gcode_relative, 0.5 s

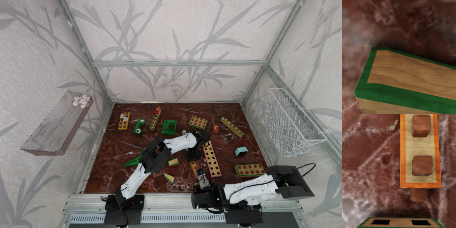R 78 -103 25, 54 17 -83, 32 -95 1, 63. L 218 -72 17, -17 -4 -99, 32 -95 -2, 31. Camera -116 56 886, 64 0 -77, -1 -100 -1

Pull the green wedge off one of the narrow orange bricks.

T1 G91 G1 X-2.6 Y-3.5 Z9.0 A-0.3 B0.1 C-0.5 S21.4
T2 G91 G1 X0.4 Y1.3 Z12.5 A-0.3 B-0.3 C0.1 S52.3
